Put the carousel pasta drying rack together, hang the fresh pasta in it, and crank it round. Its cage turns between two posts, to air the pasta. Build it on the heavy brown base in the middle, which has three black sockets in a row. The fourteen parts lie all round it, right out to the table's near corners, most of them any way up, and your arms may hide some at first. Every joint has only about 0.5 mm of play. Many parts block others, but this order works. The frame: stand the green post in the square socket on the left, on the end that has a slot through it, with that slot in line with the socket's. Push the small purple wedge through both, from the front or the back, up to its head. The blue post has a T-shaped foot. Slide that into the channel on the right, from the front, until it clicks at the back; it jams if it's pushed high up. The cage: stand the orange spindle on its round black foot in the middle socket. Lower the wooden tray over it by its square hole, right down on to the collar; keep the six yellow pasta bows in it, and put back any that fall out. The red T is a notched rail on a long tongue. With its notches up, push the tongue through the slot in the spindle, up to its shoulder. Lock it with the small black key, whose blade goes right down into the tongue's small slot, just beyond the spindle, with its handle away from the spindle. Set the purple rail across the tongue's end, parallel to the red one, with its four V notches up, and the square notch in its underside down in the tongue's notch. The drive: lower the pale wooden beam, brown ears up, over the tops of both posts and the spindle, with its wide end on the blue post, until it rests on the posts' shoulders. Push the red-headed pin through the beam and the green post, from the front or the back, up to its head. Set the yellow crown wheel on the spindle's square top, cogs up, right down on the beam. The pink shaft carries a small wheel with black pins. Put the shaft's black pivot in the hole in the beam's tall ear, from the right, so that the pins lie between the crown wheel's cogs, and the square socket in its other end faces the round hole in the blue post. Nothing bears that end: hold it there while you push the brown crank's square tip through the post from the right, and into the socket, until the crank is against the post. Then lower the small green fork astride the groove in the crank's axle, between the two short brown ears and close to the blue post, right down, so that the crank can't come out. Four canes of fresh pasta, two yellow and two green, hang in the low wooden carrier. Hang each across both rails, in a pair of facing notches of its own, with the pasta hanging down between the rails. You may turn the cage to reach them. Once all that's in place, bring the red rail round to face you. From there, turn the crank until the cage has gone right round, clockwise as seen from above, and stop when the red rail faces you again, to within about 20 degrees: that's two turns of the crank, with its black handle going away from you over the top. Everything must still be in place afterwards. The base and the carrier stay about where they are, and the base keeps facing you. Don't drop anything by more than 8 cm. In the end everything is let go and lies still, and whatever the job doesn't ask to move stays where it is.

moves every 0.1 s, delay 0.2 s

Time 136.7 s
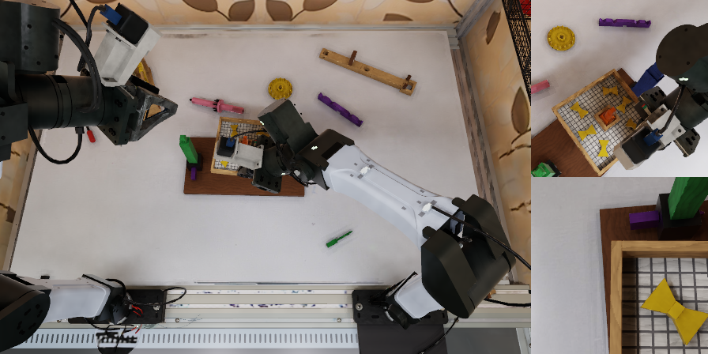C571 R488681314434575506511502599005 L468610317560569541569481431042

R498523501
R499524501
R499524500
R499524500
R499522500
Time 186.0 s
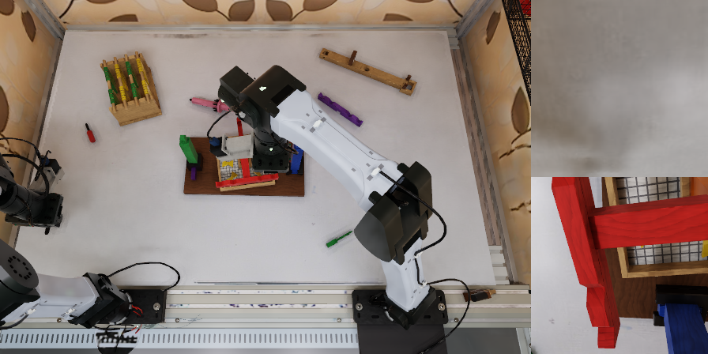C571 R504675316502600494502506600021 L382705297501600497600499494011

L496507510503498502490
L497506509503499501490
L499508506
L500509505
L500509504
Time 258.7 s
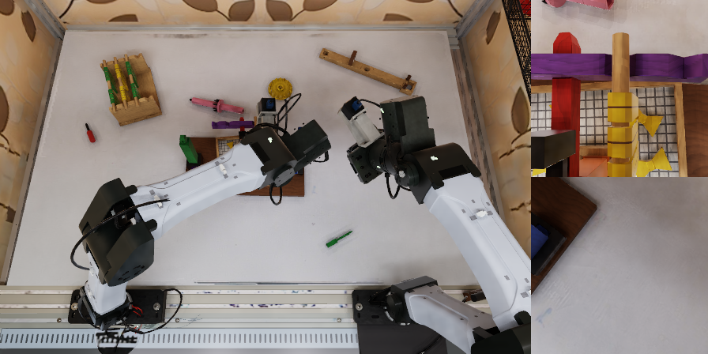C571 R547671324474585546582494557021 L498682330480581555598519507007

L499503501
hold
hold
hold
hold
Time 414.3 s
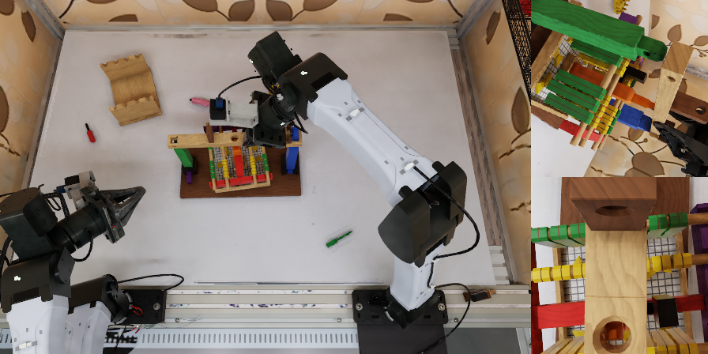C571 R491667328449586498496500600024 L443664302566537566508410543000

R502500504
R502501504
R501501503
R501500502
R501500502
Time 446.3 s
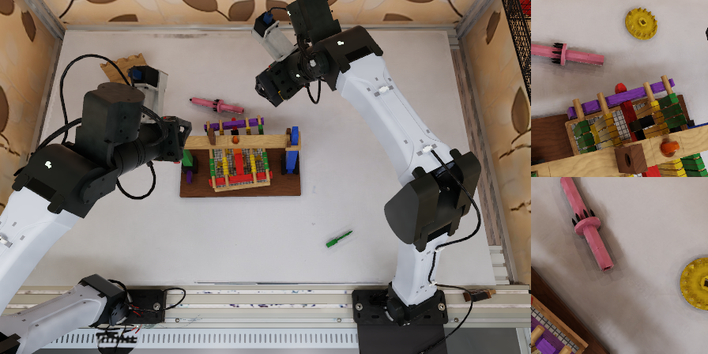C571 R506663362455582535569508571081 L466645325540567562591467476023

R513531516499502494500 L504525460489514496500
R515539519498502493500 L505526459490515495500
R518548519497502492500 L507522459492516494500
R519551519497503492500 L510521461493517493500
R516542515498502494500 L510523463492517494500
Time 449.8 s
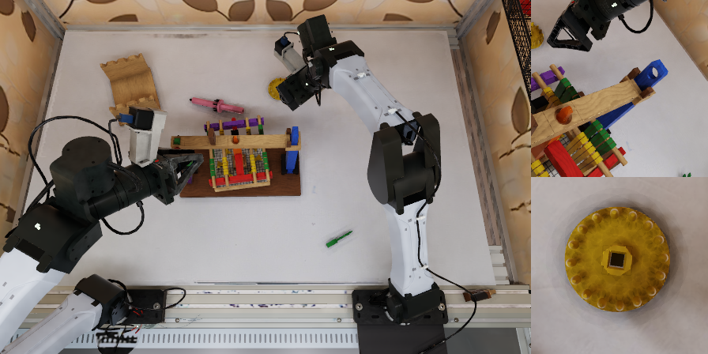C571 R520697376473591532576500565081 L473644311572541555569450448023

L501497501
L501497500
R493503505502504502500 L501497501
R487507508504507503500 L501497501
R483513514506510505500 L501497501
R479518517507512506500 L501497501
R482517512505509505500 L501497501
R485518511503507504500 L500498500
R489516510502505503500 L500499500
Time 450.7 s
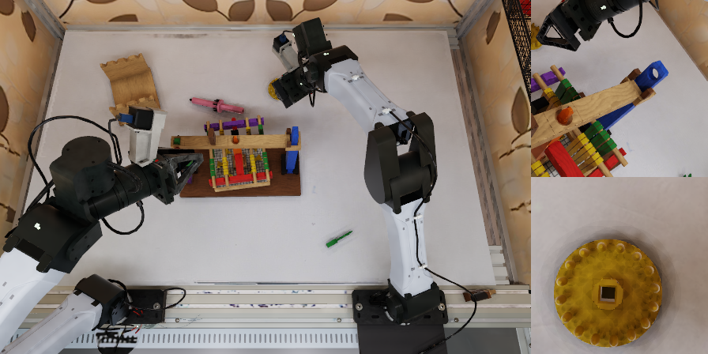C571 R516701381473588539582499558081 L473644311572541555569450448023

R491512509502504502500
R491510509502503502500
R490504509503502502500
R489500509504501502500
R489501508503500502500
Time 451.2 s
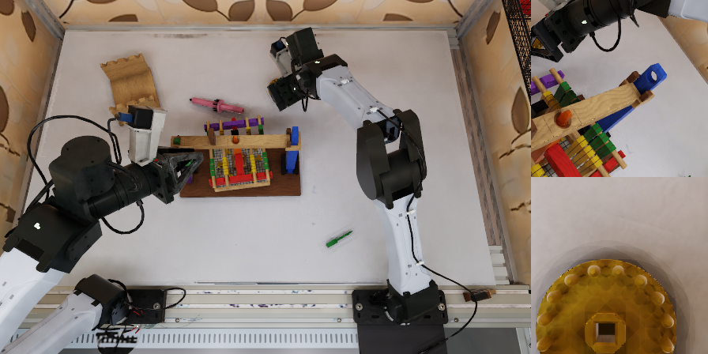C571 R515707383474588540584500554081 L473643311573541556568450447023

R489503506503500502500
R490505506
R491504504
R491504504
R490503505
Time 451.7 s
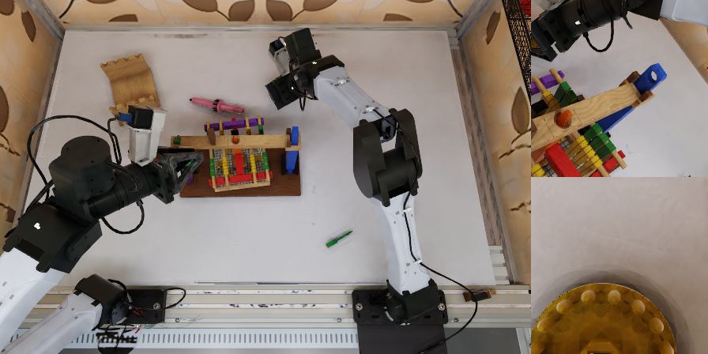C571 R514710385474587541584500554081 L473643311573541556568450447023

R490500505
R491500503
R492500501
R492500501
R492500501
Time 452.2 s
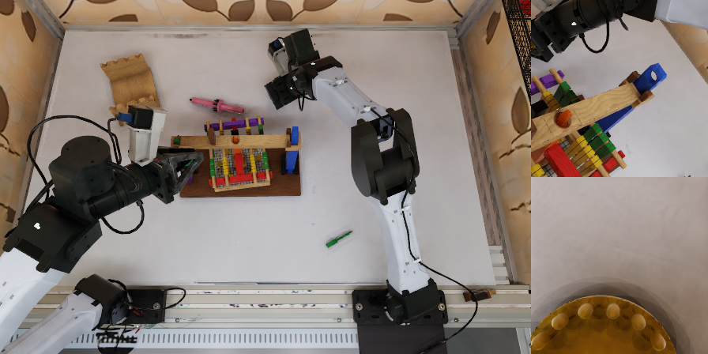C571 R513710386473587541584500554081 L473643311573541555568450447023

R492500501
R493500500
R496500501
hold
hold
hold
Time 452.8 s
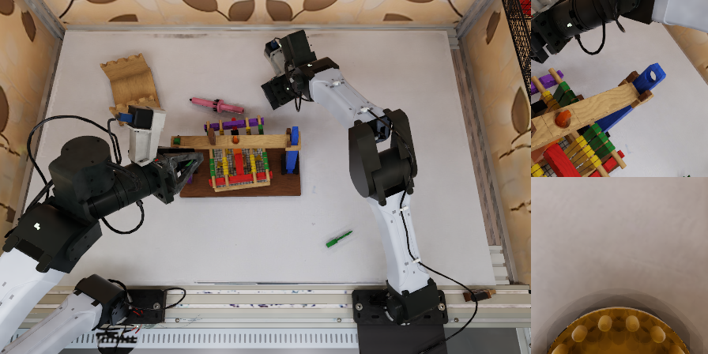C571 R511710386472586542584500554081 L473643311573540555568450447023

hold
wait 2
R501500500500500499460
R502500500500500499460
R501500500500500500460
R501500499499500500460
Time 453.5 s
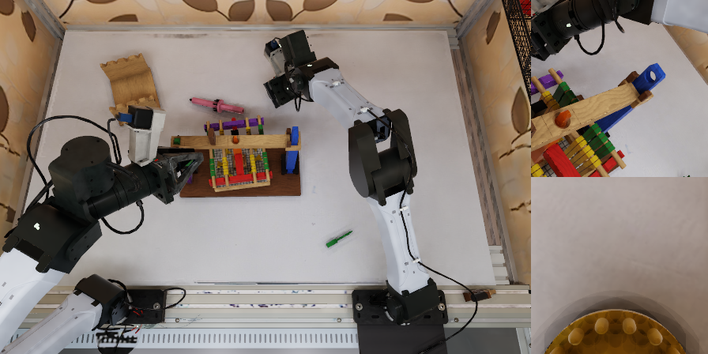C571 R511710386472586543584500554065 L473643311573540555568450447023

R501500499499500500460
hold
hold
hold
hold
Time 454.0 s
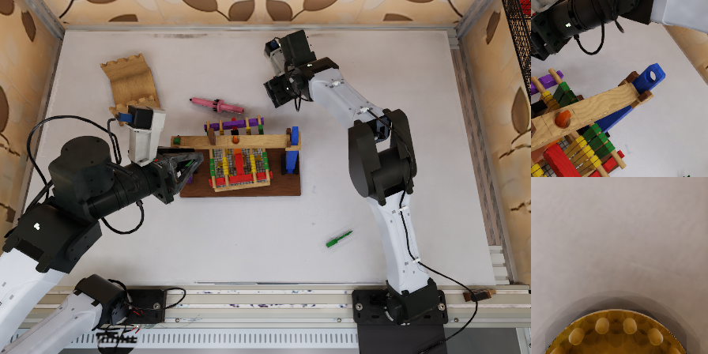C571 R511710386472586543584500554065 L473643311573540555568450447023

R500491499
R500481499
R497465493500496500490
R494452487501493500490
R489439475501486500490
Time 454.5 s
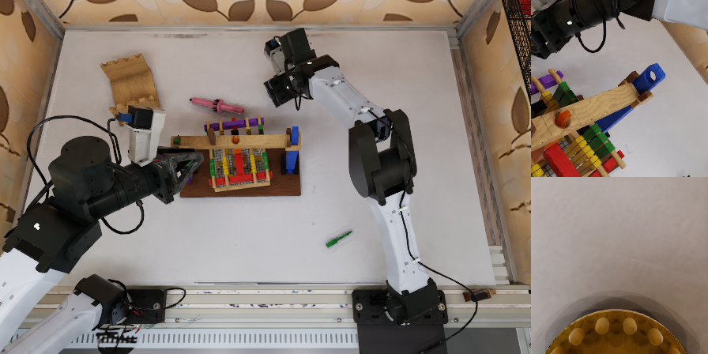C571 R511708386473587541584500554065 L473643311573540555568450447023

R482420467503480502490
R481425475505482504490
R477423470506479504490
R477428463504477503490
R476432451502473502490
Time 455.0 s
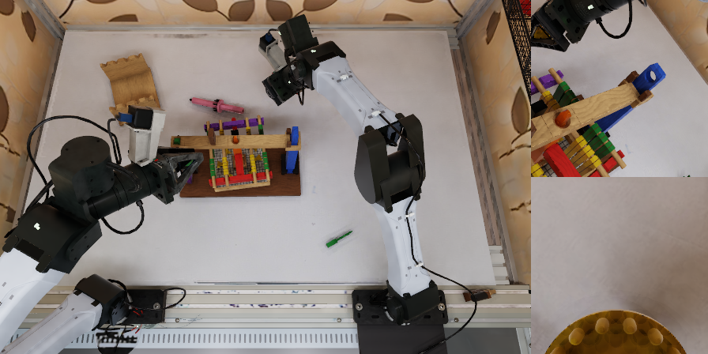C571 R508692378468588536575500566065 L473643311573540555568450447023

R480443461502478503490
R479441458503477503490
R479443455503475503490
R477442448502471502490
R476443445502470503490
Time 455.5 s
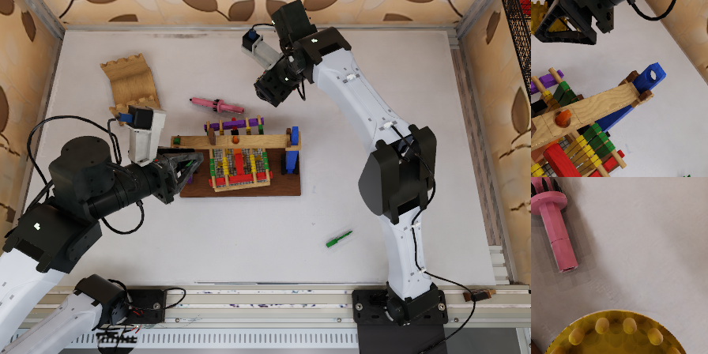C571 R502677366461588526556500583065 L473643311573540555568450447023

R477447445502471504490
R484459452501476503490
R485465452501476503490
R484467451501475503490
R486470457501478504490
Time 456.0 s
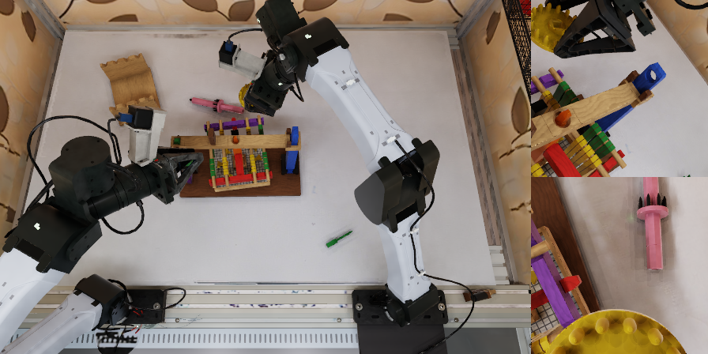C571 R494666351455588513529501596065 L473643311573540555568450447023

R485470456502478504490
R486472458502479505490
R488473460502480505490
R488477463502482505490
R490481467501484505490
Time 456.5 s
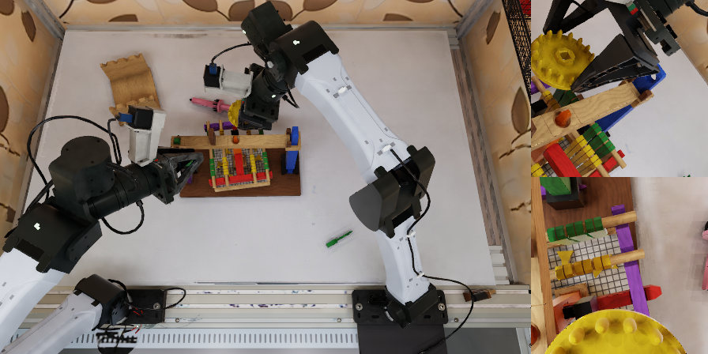C571 R489663339453588501505502600065 L473643311573540555568450447023

R492484470501486505490
R495485475500490504490
R497488479500492504490
R497488483501494505490
R498491484501495505490
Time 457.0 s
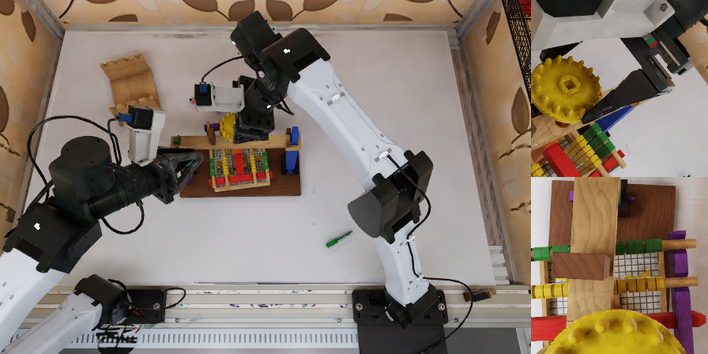C571 R486663333453588495493501600065 L473643311573540555568450447023

R496488487502495505490
R495487489502496506490
R495489490502496505490
R495489489502496505490
R496489489501496504490
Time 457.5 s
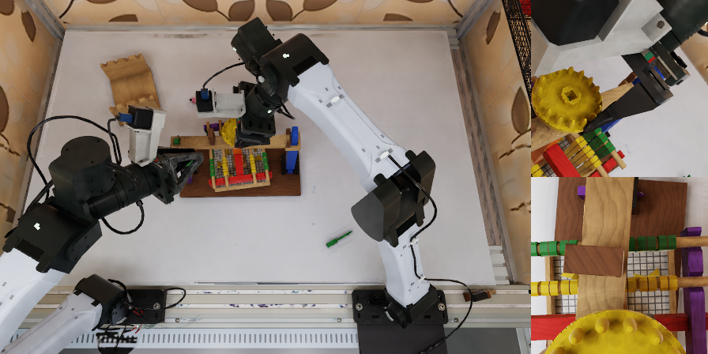C571 R486665332453588494491502600065 L473643311573540555568450447023

R496489489501496504490
R497489488500497504490
R497489488500497504490
R497489488500497504490
R497489490500497503490
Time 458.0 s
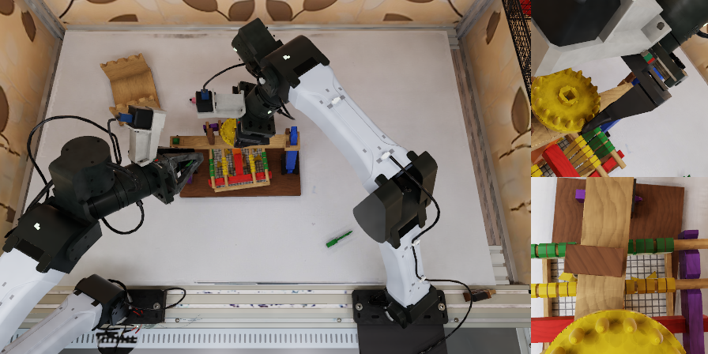C571 R486665332452588495491501600065 L473643311573540555568450447023

R496490492500497503490
R497493493500498502490
R500495497
R503497501
R503500502
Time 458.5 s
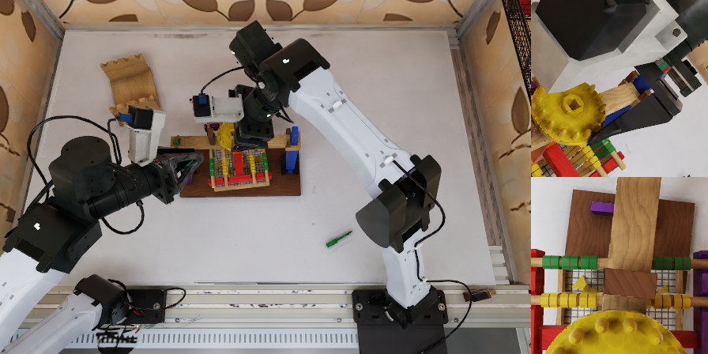C571 R485663329450586493487500599065 L473643311573540555568450447023

R503502502
R503502502
R502501503
R502501502
R501501502
R501501501
hold
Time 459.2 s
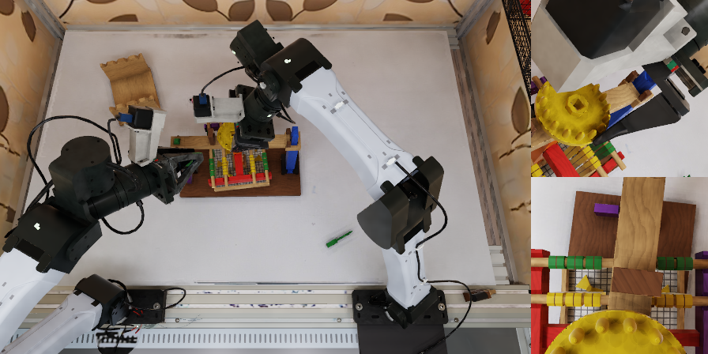C571 R485662328450586493487500599065 L473643311573540555568450447023

R500501502
R500501502
R500501502
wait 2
R501501502500501500490
R502502502501502500490
R502502503501503500490
R502502503501503500490
R501498503501503501490
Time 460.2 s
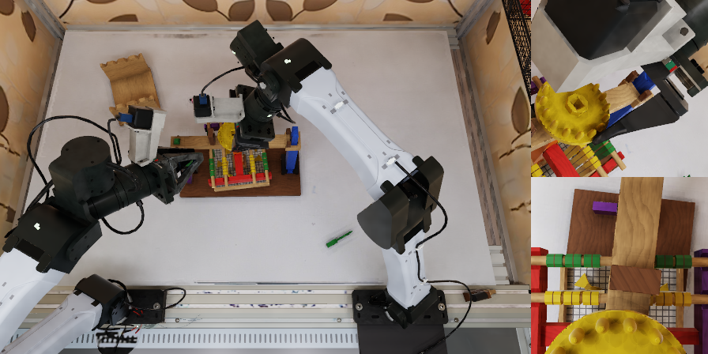C571 R485664328451587494488500599065 L473643311573540555568450447023

R501496502501503501490
R501496501
R501496500
R501496500
R501497500
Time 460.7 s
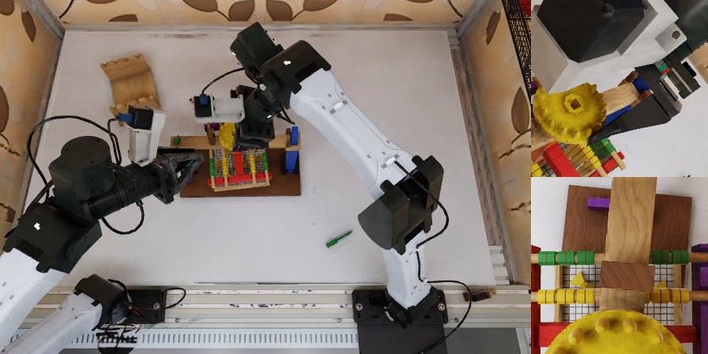C571 R485664329451587495489500599065 L473643311573540555568450447023

R500498500
hold
hold
hold
R500503499
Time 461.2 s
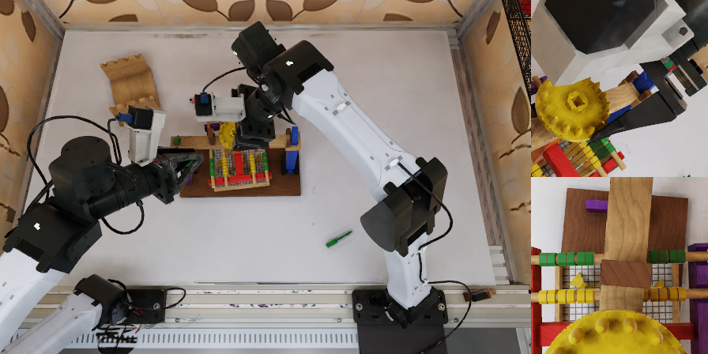C571 R486663329450587496491499600065 L473643311573540555568450447023

R499504498
R499504498500499499490
R498501499
R498500499
R498500499
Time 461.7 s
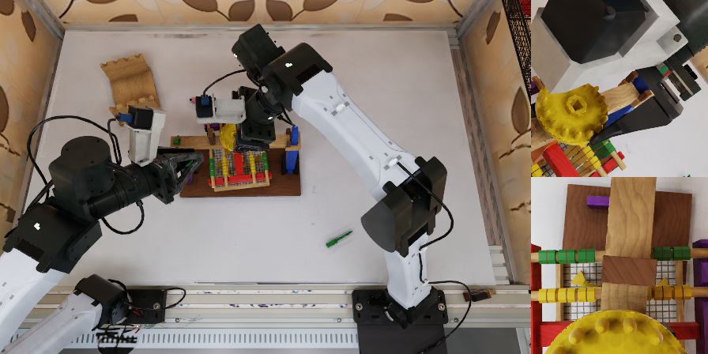C571 R486664329451587496491500600065 L473643311573540555568450447023

R498500500
hold
hold
R499501499
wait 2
R499502499
R499503499
R499505499
R499505499
R500506499
R500505499
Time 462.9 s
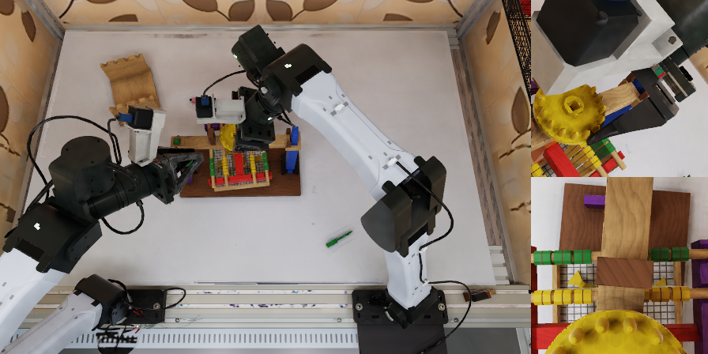C571 R486666329451587496491500600065 L473643311573540555568450447023

R500505499
R499504500
R500504500
R500505500
R501504499
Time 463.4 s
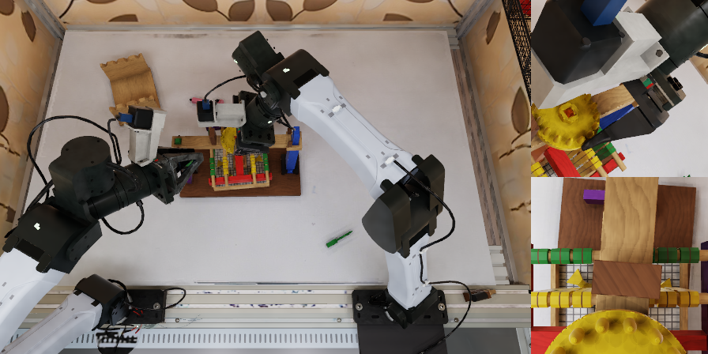C571 R486669329451587496491500600065 L473643311573540555568450447023

R501505499499499499490
R501506499
R501505499
R501505499
R501505499
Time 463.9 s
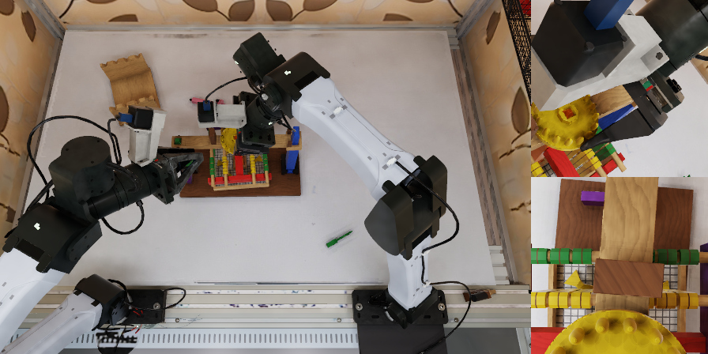C571 R486669329450587497491499600065 L473643311573540555568450447023

R501505499
R501505499
R501505499
R501505500
R500505500
R500505500
R500505500
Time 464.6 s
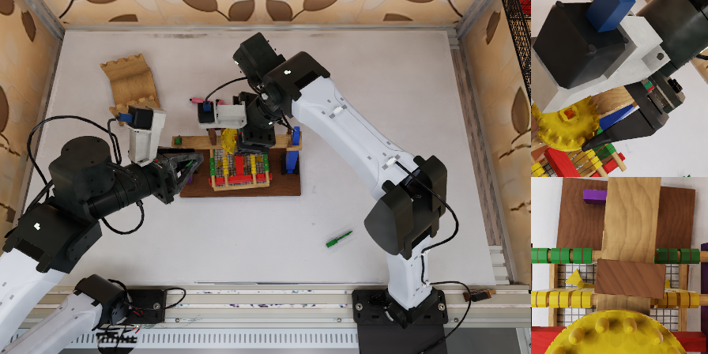C571 R486669329451587496490499600065 L473643311573540555568450447023

R501505500
R500505499
R500504499
R501504499
R501504500499501499514 L500500500500500500511
R501504500499501499510 L500500500500500500511
R501504500500501499509 L500500500500500500506
hold
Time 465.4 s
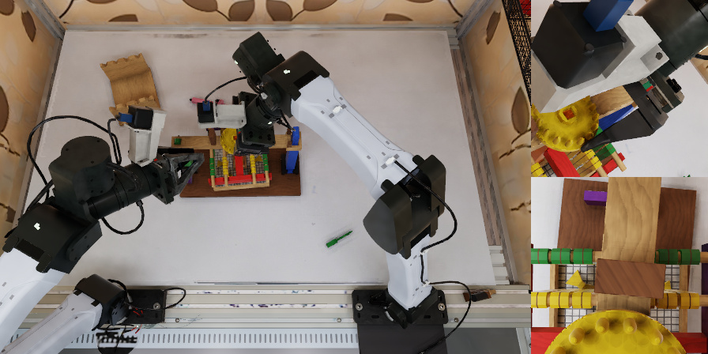C571 R486670329452587495490501599076 L473643311573540555568450447033

R500494501
R498491502503500502500
R498491502502500503500
R498491502502500503500
R504481503503500503500
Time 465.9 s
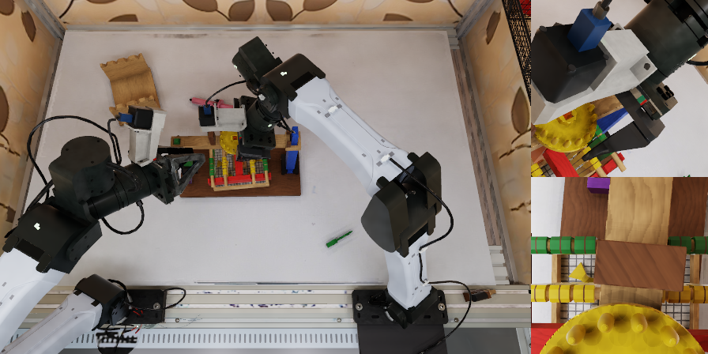C571 R487672328453588494490502600075 L473643311573540555568450447033

R510471503503500503500
R516460499502500503500
R522452496502500504500
R526459481502502507500 L498500509503504503500
R527470467501504510500 L496500517505507506500
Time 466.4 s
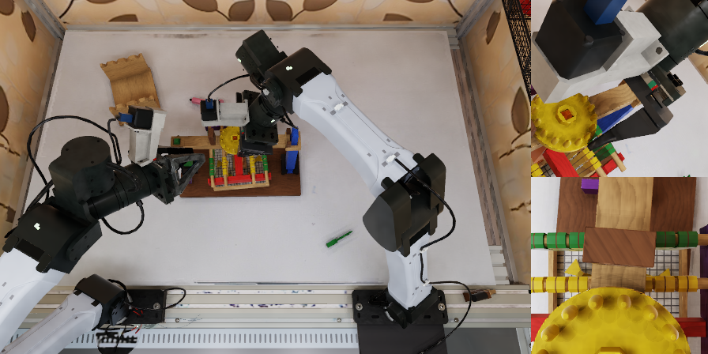C571 R489666330452588497492500600075 L473643311573540555568450447033

R519482468500504510500 L497500517505508506500
R513486473502506514500 L498494518508511506500
R510490477503509517500 L499496519510515508500
R513496475502509516500 L498492520512515507500
R514487477504511519500 L498496523513518509500
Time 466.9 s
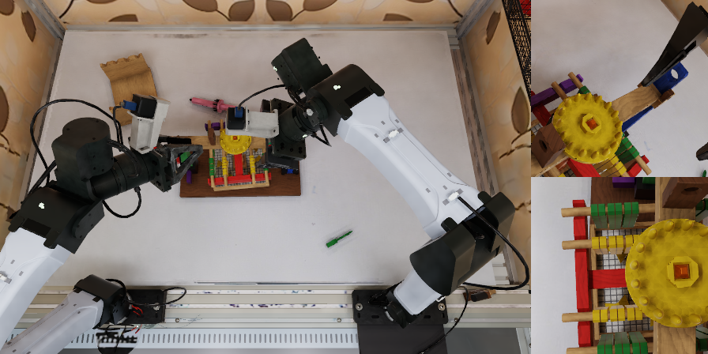C571 R501661317444583500499499600075 L471646318573544552568457440033

R514482480506513523500 L498501524513520511500
R510485486505510519500 L499500519511517509500
R511484489505511520500 L498504521511519510500
R511484492505512522500 L497507522512521511500
R517489491503514523500 L495512530514522512500
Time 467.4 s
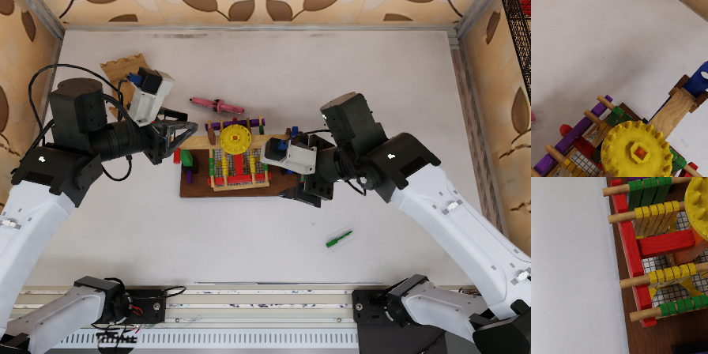C571 R509659306430571513514496599075 L469647329576547545560474424033

R516485494504515525500 L494518531514523513500
R510482503505514526500 L495523529514524513500
R507484509505514526500 L495523529514524513500
R502485511504509519500 L497516517510519509500
R498484516505509519500 L496519515509518509500
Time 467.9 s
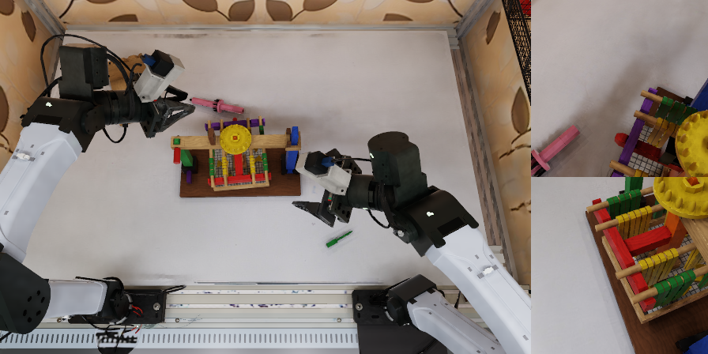C571 R518660302420551531536500593075 L466654345577554535543497410033

R497484520506509519500 L495521517509518509500
R498488517505509517500 L496519517508516507500
R497487518506508515500 L495527519507516508500
R494483520507508515500 L494530518507516509500
R494485519507507513500 L495526518506515508500
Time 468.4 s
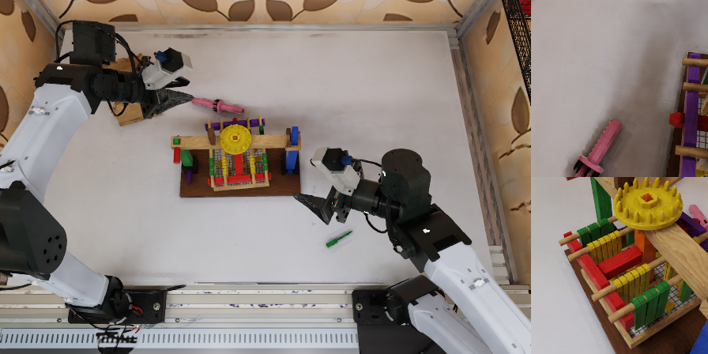C571 R518660306416536541546507588075 L463662354575560528524514404033

R495489519506507511500 L493531519506514508500
R495489517505506509500 L492534519506514509500
R495490515505505508500 L492534518506514509500
R496491513505504506500 L491538519505514510500
R496492511504503505500 L491538517505513510500
